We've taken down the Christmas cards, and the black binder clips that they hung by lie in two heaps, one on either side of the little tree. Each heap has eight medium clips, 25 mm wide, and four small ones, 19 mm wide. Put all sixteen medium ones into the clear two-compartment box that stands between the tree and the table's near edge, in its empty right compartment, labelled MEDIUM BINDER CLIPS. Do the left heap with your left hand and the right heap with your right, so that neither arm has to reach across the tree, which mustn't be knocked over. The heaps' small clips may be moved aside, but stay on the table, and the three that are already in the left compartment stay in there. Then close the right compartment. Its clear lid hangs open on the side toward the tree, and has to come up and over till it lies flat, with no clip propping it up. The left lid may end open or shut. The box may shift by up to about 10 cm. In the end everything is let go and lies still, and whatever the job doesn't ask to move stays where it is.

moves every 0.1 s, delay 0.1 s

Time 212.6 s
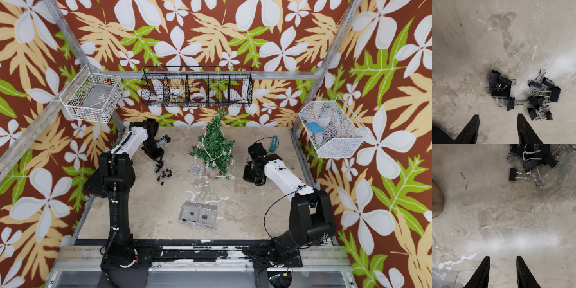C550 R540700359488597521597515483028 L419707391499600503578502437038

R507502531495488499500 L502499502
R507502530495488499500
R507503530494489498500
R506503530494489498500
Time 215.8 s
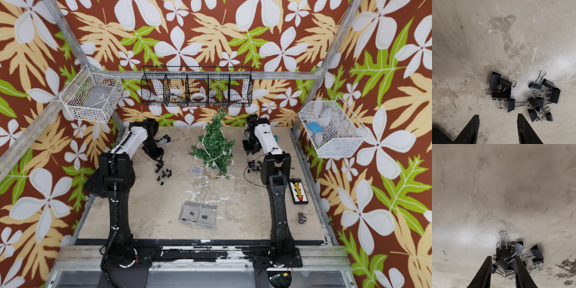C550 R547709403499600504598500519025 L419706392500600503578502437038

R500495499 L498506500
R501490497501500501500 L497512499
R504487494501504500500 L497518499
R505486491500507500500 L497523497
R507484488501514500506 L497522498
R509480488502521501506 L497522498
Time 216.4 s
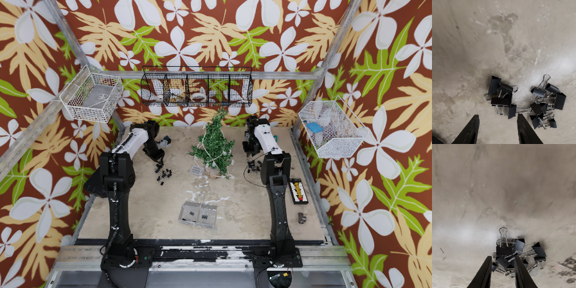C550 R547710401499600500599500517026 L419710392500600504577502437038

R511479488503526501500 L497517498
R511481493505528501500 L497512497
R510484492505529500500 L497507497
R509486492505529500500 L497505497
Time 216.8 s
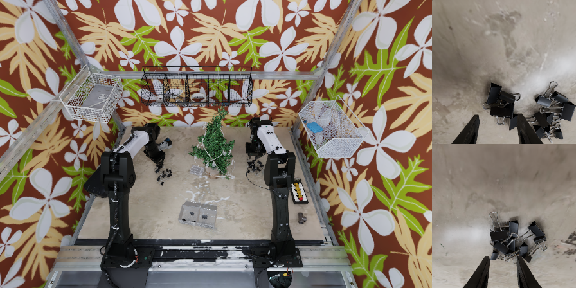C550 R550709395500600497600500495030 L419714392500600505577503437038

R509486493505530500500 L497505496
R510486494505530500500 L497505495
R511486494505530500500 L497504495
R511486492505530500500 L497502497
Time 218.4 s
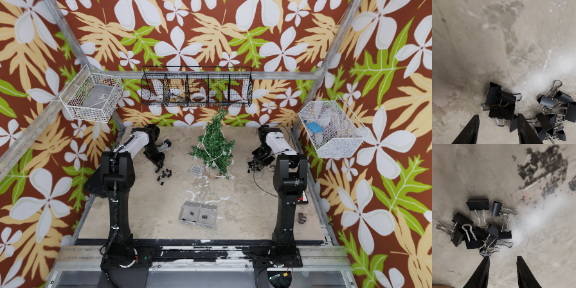C550 R558710384498600495565497424030 L418716391500600503578502437038

R501489503505507500500
R501488503505505500500
R501488502505504500500
R501488502505503500500
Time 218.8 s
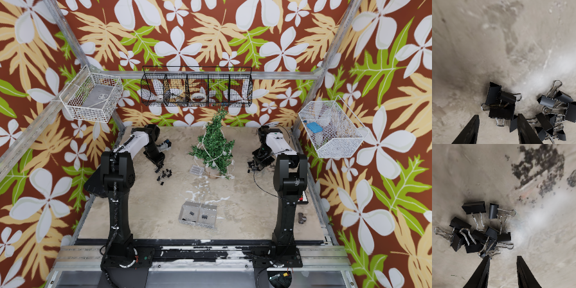C550 R559711384498600496561498421030 L418716391500600503578502437038

R501489502504502500500
R501494502
hold
R501502500
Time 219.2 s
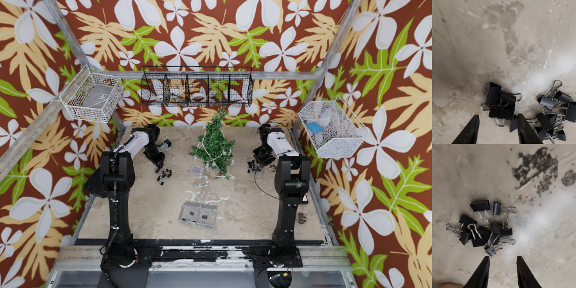C550 R559707385498600500559501419030 L418716391500600503578502437038

R501502499
R500502499
R500502499
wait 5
R503510501499497499500 L500501498498499500500
R505517502498495499500 L499503496497499501500
R506519503498495499500 L499504496497499501500
R505522502498496499500 L499506497497499501500
R503523501498497499500 L499508498
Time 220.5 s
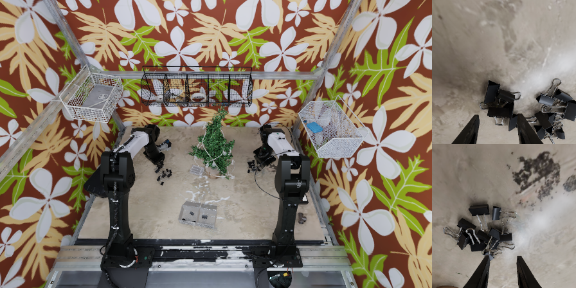C550 R560710385498600500560501420030 L418716390500600502578501437038

R501522500498498499500 L500509498
R501519502 L500510498497499501500
R501518501 L499510498497499501500
R501518500 L500510498497499501500
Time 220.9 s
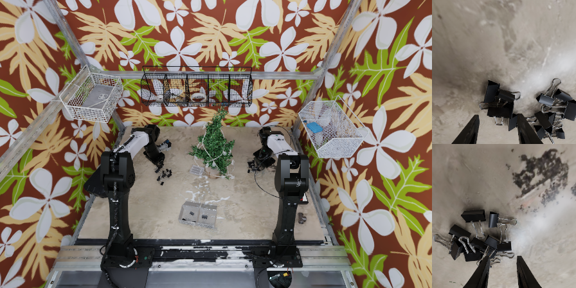C550 R560714385498600499561501421030 L418716390500600502578501437038

R501518499 L499510498497499501500
R501517500 L499510499497499501500
R501514501 L499510498497499501500
R501511501 L500509499
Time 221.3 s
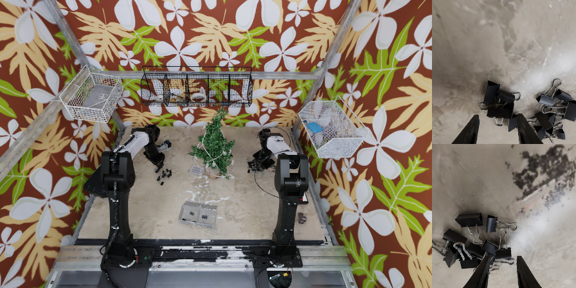C550 R560716385498600499561501421030 L418717390500600501578501437038

R501510500 L500504500
R501510499
R501509499 L500498502
R501509499 L500498501
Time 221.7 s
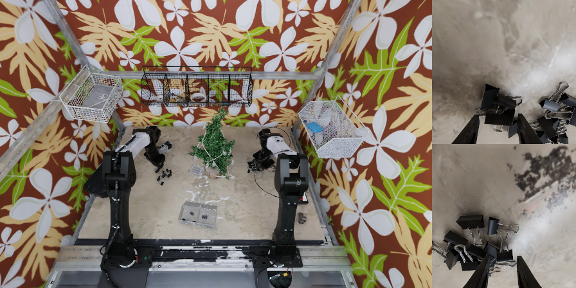C550 R560717385498600500561501421030 L418719390499600499578500437038

R501508499
R501504499
hold
hold
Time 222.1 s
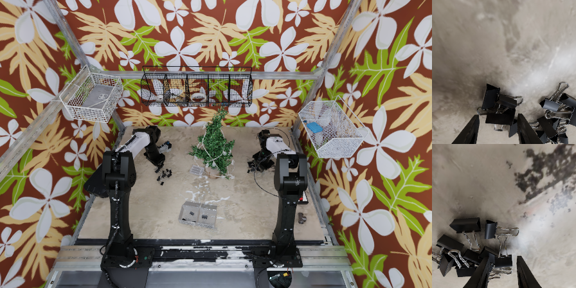C550 R560719385498600498562500421030 L418718390499600499578500438038

hold
hold
R501501500500500499478 L500500500500500500473
R501501500500500499478 L500500500500500500473
R501501499499500499489 L500500500500500500486
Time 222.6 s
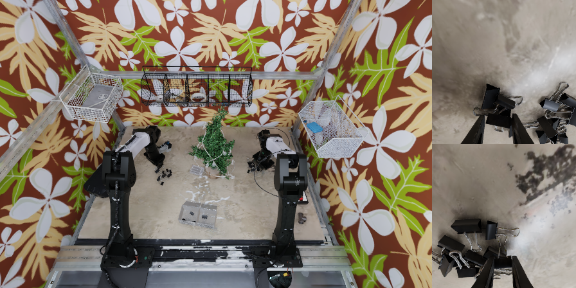C550 R560719385499600499562500422019 L418718390499600499578500438026

R500501498499500500491 L500500500500500500487
R500501499499500500491 L500500500500500500487
R500501499499500500491 L500500500500500500487
R500492497 L500490498
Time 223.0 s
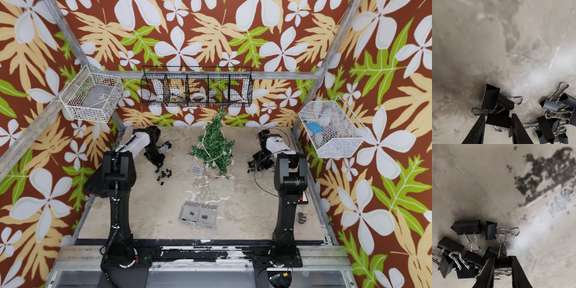C550 R561719386499600499562500422018 L418718390499600499578500438025

R500483495 L500480496
R505475501 L502465490501498499490
R509467509 L504452484503496498490
R514470523 L509452476504495497490
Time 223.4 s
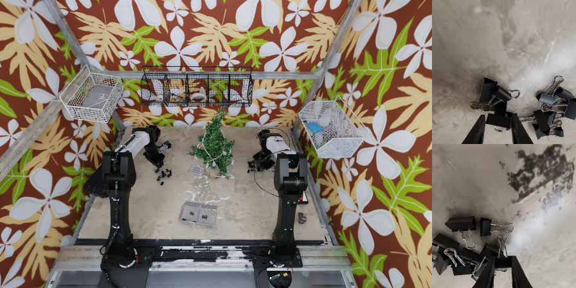C550 R561717385500600497562498422018 L418716388499600497579499438025

R519481526 L514458470505494497490
R520495524 L519471465503494496490
R518501523 L522480466503494495490
R515503521 L522486469504493495490
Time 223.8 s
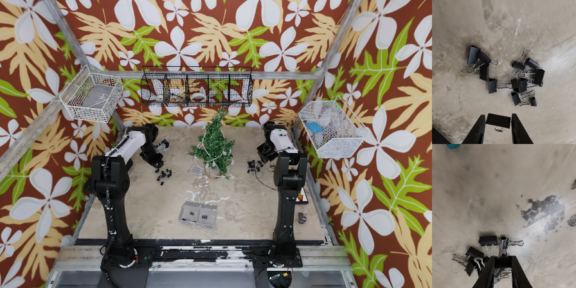C550 R567713395500600499561499421018 L421705378500600499582500442025

R512503519 L521486472506492495490
R507508510 L522486474507492495490
R503512504 L523486475507492495490
R500511500 L525487476507492494490
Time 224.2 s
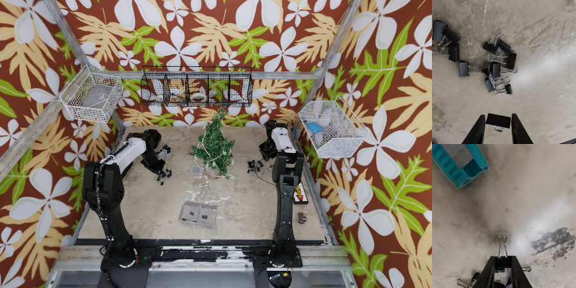C550 R571718401500600497562497421018 L427702367502600500585499447025

R500510502 L525488475507492494490
R500509502 L526489475506492494490
R500508502 L526490475506492495490
R500506502501500501514 L528490477506492495490
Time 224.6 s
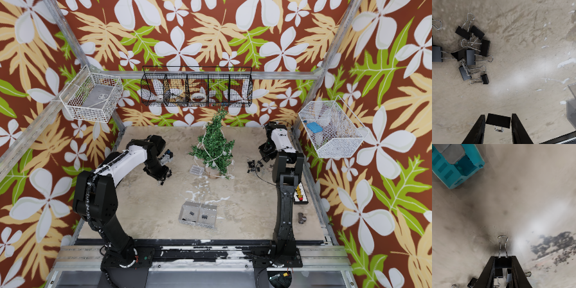C550 R571720401500600497562498422018 L434700357504600503588498452025

R499504502501500501508 L528491476506491495490
R500500502 L528491477506491495490
R500493503 L527492477506491495490
R499483503502502502500 L527492478506490495490
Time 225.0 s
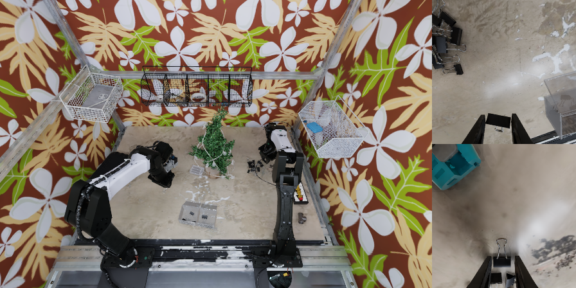C550 R571721400500600496562497422026 L443699348506600506590497457025

R499473503502503502500 L527493479506490495490
R498464502502510501517 L527493480506490496490
R496460498502517501517 L527493480506490496490
R489467488500522502509 L527493481506490496490
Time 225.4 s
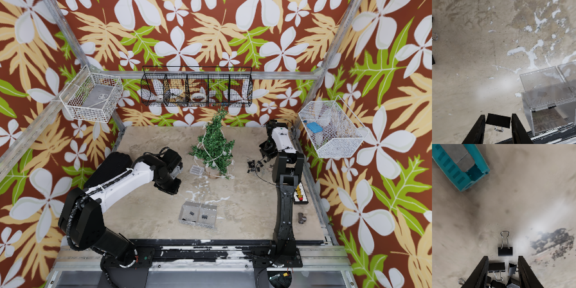C550 R572716402501600498560498420037 L452697340509599509592495462025

R483472481499525502500 L526493481506489496490
R479473478501526501500 L526493483506489497490
R474470479504526501500 L527494483506489497490
R471471483507526500500 L527494484506489497490
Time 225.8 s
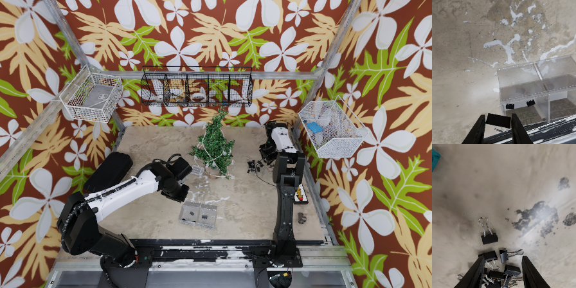C550 R569715395500600491540492409042 L462696332510599512594495467025

R472475488508527500500 L528494486507489496490
R476484492509527500500 L529493488507489496490
R479491494508527501500 L532493491507489496490
R486490499508520501500 L534493494506489496490
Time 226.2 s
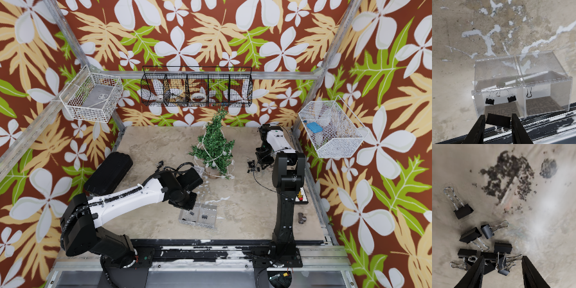C550 R562714387500600491519491402042 L471696324510598516596495473025

R491485506508513501500 L536495495506490496490
R494481510509508502500 L524497499505491497490
R494479508508505502500 L522500500505493498490
R494479506507503502500 L520502502504494498490
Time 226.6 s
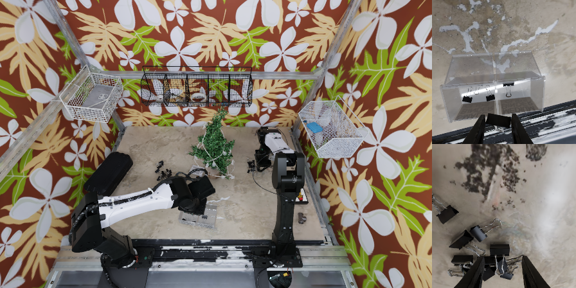C550 R560716386500600493506493400042 L481695320510598519597494478025

R494479505506502502500 L522503502504496498490
R495482504505501502500 L517501502504497498490
R495489502 L515500502504498498490
R497497501 L514499504504498498490
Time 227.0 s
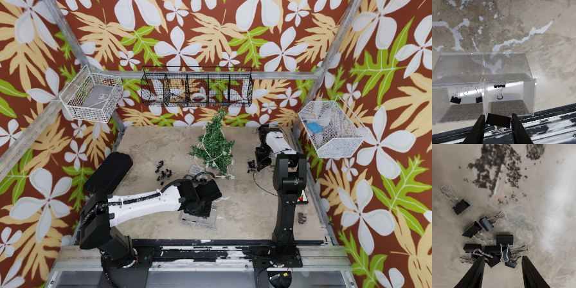C550 R560711388499600498504499400042 L486697319509598520598494481025

L514501503504499498490
L514502503503499498490
L513501503503499498490
L513500503503499498490
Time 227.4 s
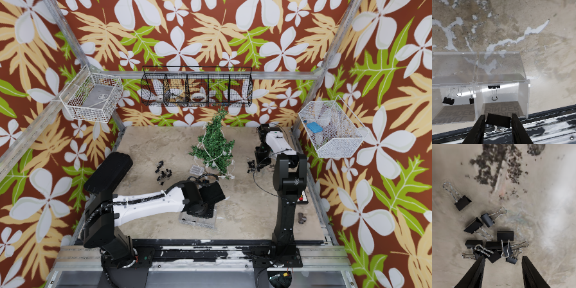C550 R559710388498600499504499400042 L489698318509597520598495482025

L513500503503499498490
L511500503503499498490
L508499504503500498490
L506498505504500498490
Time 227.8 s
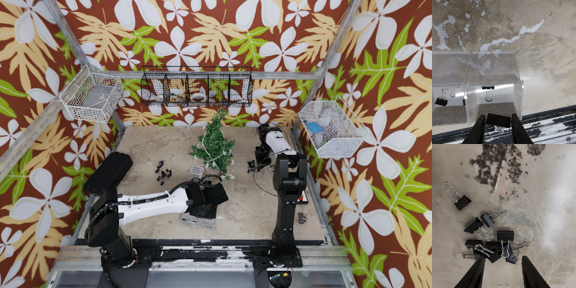C550 R559710388498600499504499400042 L491699318509597520598494483025

L505498505504500498490
L505498505503500498490
L504498504503500499490
L503498503
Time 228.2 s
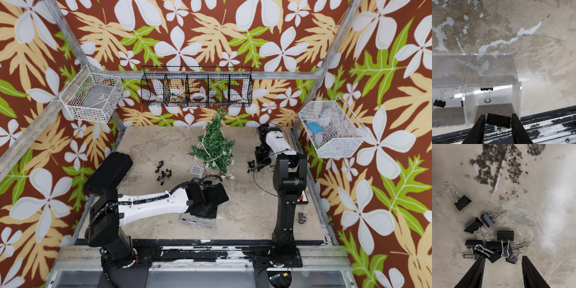C550 R559710388498600499504499400042 L492699318510597521598493482025

L502499503
L502499502
hold
hold
